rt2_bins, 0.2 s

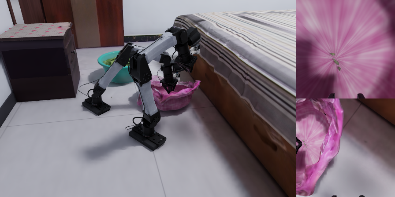R 272 -272 324, 48 1 -88, 0 -100 -1, 23. L 353 -99 92, 13 -11 -99, 6 -99 12, 24. Camera -697 -878 797, 63 59 -50, 68 -73 0

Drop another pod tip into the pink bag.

0 128 128 128 128 128 128 191 130 142 154 126 126 128 191
